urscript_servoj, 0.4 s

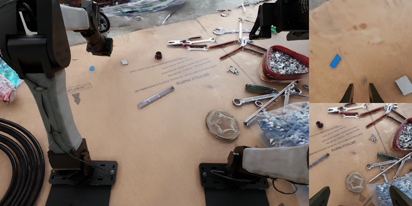R joints -12 76 98 -84 -7 -12, 270 -265 307, 48 2 -88, 3 -100 -1, 92. L joints 3 123 91 -34 3 7, 502 245 37, 41 -3 -91, -8 -100 0, 25. Camera -78 11 549, 53 1 -85, 2 -100 0
servoj([-0.2079, 1.3216, 1.7034, -1.4695, -0.1218, -0.2033]) # right
rq_move(0) # right
servoj([0.0441, 2.1451, 1.5867, -0.5937, 0.0509, 0.1202]) # left
rq_move(185) # left

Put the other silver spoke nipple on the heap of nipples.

servoj([0.0360, 2.1606, 1.5988, -0.6008, 0.0489, 0.1093]) # left
rq_move(184) # left
